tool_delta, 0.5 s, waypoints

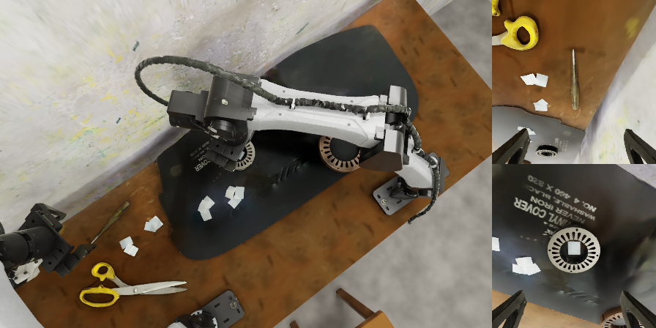R -22 654 164, 2 100 -1, 46 0 89, 93. L -360 646 -30, 14 98 15, -74 0 68, 92. Camera 764, 0 98 18, 100 0 0

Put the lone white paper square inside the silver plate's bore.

done
